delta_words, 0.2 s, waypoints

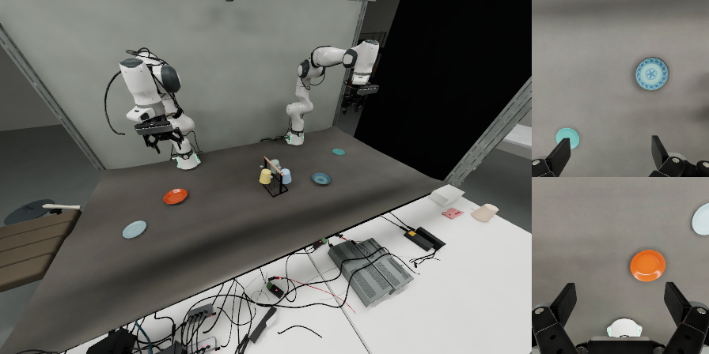R -453 396 701, -1 100 7, -94 1 -35, 88. L 526 346 1083, 2 100 5, -94 3 -33, 88. Camera 828, 0 62 78, 100 0 0

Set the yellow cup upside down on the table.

R right 5 down 2 away 3 close 12 L left 6 down 3 close 12
